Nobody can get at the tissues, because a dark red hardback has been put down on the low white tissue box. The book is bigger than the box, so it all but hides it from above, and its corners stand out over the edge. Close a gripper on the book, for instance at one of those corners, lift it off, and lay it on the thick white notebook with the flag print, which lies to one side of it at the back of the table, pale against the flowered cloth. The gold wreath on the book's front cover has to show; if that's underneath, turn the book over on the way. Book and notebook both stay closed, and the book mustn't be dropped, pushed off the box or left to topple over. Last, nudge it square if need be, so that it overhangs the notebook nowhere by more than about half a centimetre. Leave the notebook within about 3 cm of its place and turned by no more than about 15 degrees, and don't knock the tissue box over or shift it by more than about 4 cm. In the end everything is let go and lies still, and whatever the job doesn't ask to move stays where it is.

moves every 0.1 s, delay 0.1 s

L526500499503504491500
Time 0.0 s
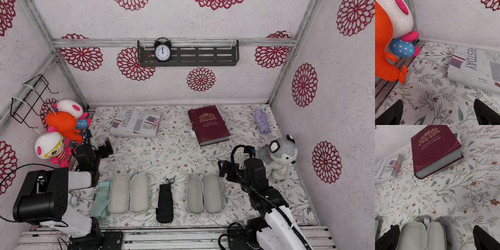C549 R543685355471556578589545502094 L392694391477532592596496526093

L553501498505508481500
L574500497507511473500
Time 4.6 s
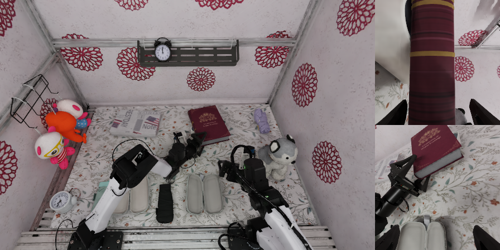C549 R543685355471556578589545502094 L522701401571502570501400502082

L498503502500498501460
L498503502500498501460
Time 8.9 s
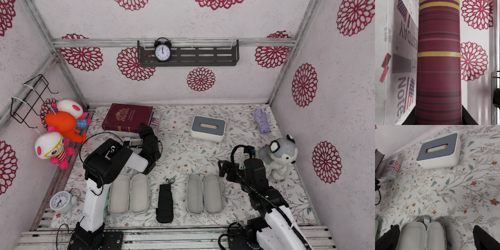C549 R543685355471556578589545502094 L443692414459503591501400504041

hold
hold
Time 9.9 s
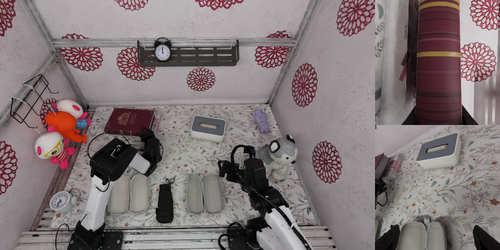C549 R543685355471556578589545502094 L443702414458507591499400507041

L502507499503500497490
L501504500503500498490
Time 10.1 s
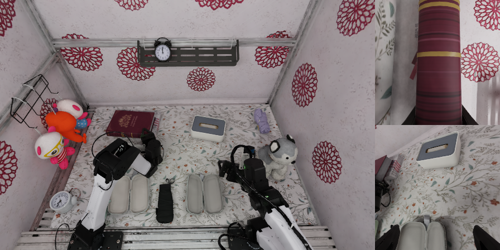C549 R543685355471556578589545502094 L443704414458507591498400506041

hold
hold
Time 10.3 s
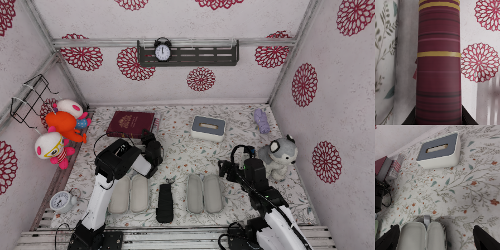C549 R543685355471556578589545502094 L443705414458506591497400505041

L501498499501500499533
L501498499500500499533
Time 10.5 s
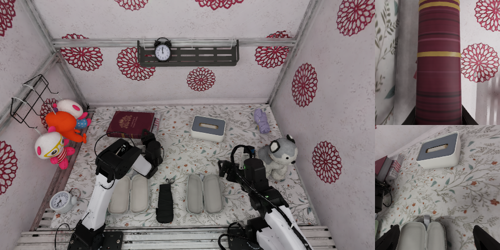C549 R543685355471556578589545502094 L443705414458505591497400504044

L501499499500500500529
L501502499
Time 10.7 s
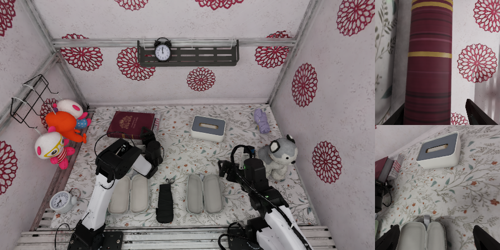C549 R543685355471556578589545502094 L443704414458505591496400503073

L500503499
L500503499
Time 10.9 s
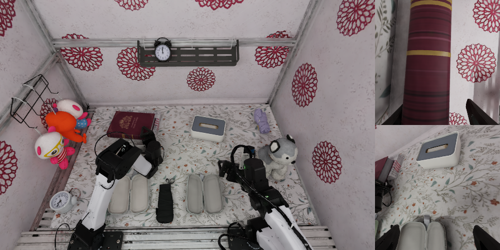C549 R543685355471556578589545502094 L444704414458504591495400503073

L499503499
L498503486496500501500
L497502473495500500500
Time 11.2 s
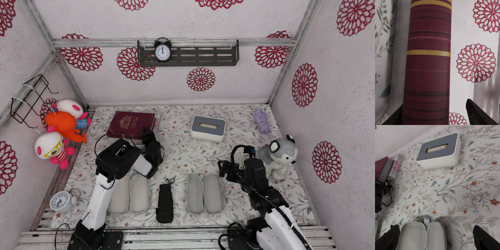C549 R543685355471556578589545502094 L444704414458504591495400503073

L494501462493501502500
L493494460493502503500
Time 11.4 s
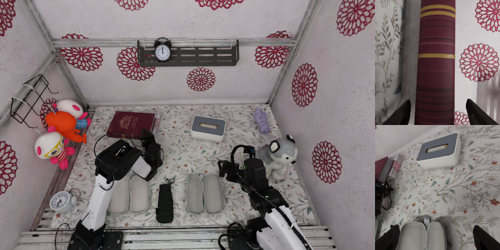C549 R543685355471556578589545502094 L443706407459509591497400508073

L488492473491506514500
L483494484488510524500
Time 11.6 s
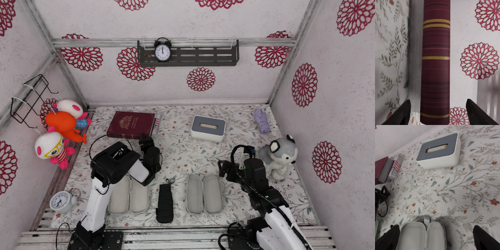C549 R543685355471556578589545502094 L442704401461510591500401511073

L483496493485515534500
L482495497485518538500
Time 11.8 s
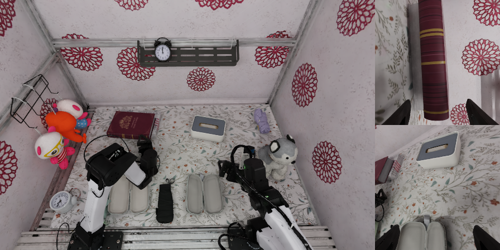C549 R543685355471556578589545502094 L440705400463512592511402517073

L485492499487521540500
L489491499488523541500
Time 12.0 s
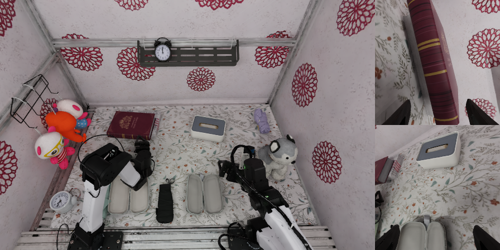C549 R543685355471556578589545502094 L436705399467514593530408525073

L491493500489524543500
L492494500490525543500
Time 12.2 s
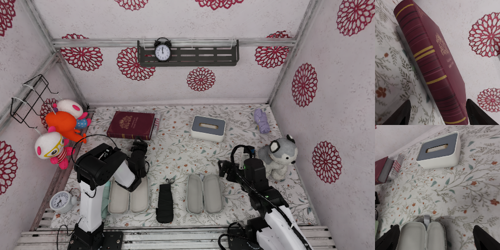C549 R543685355471556578589545502094 L432705398475517595554420528073

L492496501491526543509
L493497502492526544509
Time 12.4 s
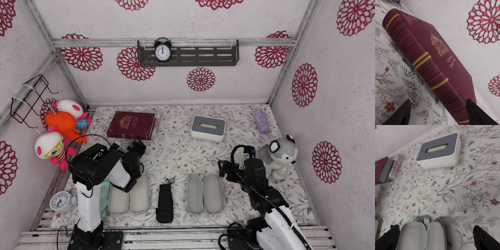C549 R543685355471556578589545502094 L430706398480518596567431527075

L494498502494527544510
L495500502495528544506
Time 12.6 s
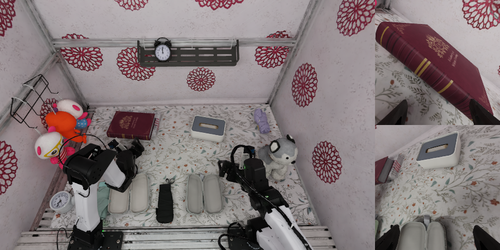C549 R543685355471556578589545502094 L426706399488521597585452521084

L495501501496529544508
L495501502498529544506
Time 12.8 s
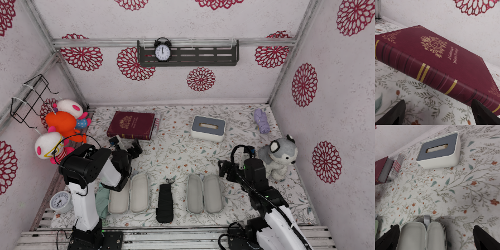C549 R543685355471556578589545502094 L423708400494523597595470513089

L502499511499523533500
L508499519500517521500
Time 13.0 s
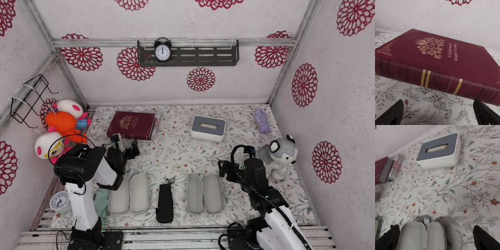C549 R543685355471556578589545502094 L421708401499524597599484505092

L512496525501512511500
L511498526501508506500
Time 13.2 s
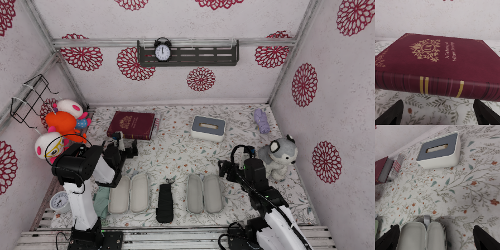C549 R543685355471556578589545502094 L423706406504523597600495497092

L508506520498506504500
L505509518497504502500
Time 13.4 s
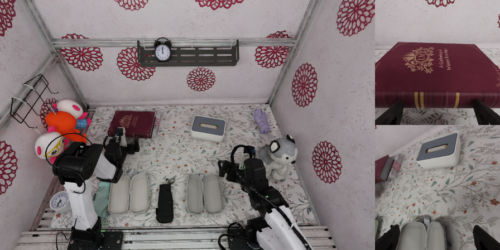C549 R543685355471556578589545502094 L424705408506522597600497495092

L504509517497503502500
L503508518498503501500
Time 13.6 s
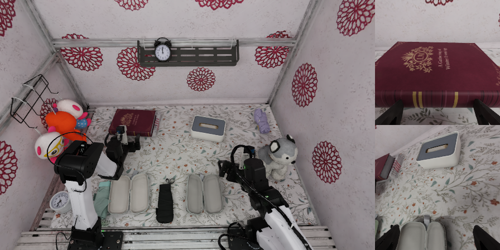C549 R543685355471556578589545502094 L424705411506523597600497494092

L503508518498502501500
L502507518498502501500
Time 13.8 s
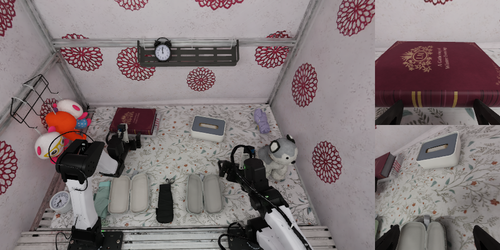C549 R543685355471556578589545502094 L425706414507523597600498494092

L501506513
L500507506
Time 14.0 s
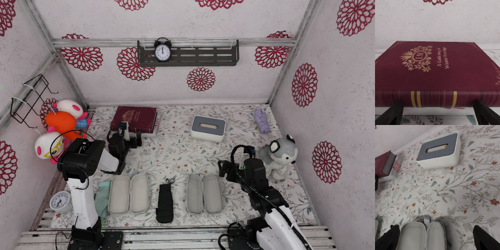C549 R543685355471556578589545502094 L425705418507523597600498493092

L499508502
L499508501
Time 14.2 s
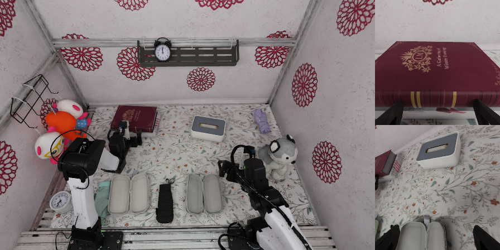C549 R543685355471556578589545502094 L425706418507523597600498493092

L499506501
L499505501
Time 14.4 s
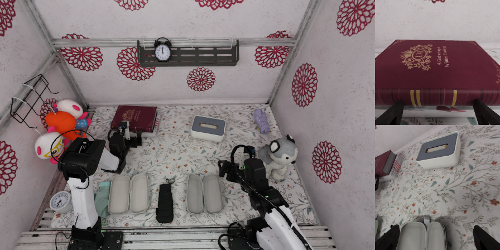C549 R543685355471556578589545502094 L425706418507524597600498493092

L499503501
hold
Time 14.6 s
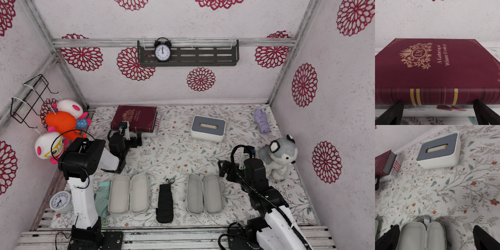C549 R543685355471556578589545502094 L425707418507525597600498493092

hold
hold
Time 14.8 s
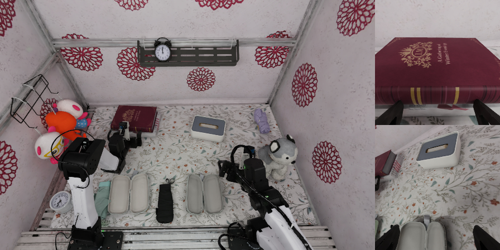C549 R543685355471556578589545502094 L425708418508525596600498492092

hold
L500496488
L499493476
L497481465496500500500
